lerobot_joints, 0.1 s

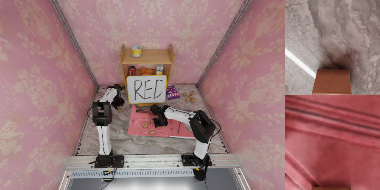R joints 43 109 73 -52 1 35, 252 -70 38, 1 1 -100, 15 -99 -1, 53. L joints -3 128 106 -70 0 -50, 420 281 60, -5 0 -100, 73 -68 -3, 53. Camera -92 69 894, 62 0 -79, -1 -100 -1
{"right_j1.pos": 43.3, "right_j2.pos": 109.0, "right_j3.pos": 72.6, "right_j4.pos": -52.2, "right_j5.pos": 0.5, "right_j6.pos": 34.6, "right_grip.pos": 58, "left_j1.pos": -3.1, "left_j2.pos": 128.3, "left_j3.pos": 105.7, "left_j4.pos": -70.4, "left_j5.pos": 0.0, "left_j6.pos": -50.0, "left_grip.pos": 57}

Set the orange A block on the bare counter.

{"right_j1.pos": 43.3, "right_j2.pos": 110.9, "right_j3.pos": 72.6, "right_j4.pos": -51.7, "right_j5.pos": 0.5, "right_j6.pos": 34.1, "right_grip.pos": 58, "left_j1.pos": -3.1, "left_j2.pos": 125.7, "left_j3.pos": 106.0, "left_j4.pos": -71.5, "left_j5.pos": 0.0, "left_j6.pos": -50.2, "left_grip.pos": 58}
